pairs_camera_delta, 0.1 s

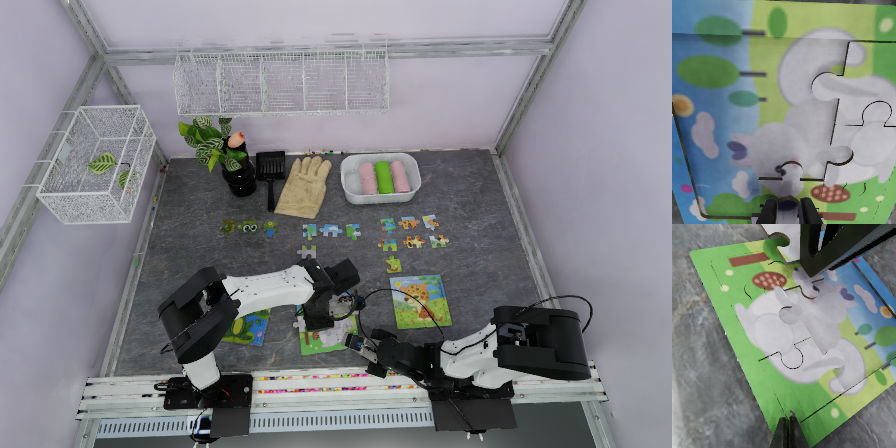R 51 301 935, -68 -2 73, 33 -90 29, 0. L -44 243 954, 0 54 84, 18 83 -53, 12. Camera 970, 0 -53 -85

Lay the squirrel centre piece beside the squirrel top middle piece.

L: position x=+4 y=-14 z=+3 rotation rx=+0.0 ry=+0.3 rz=+0.5 grip=-12
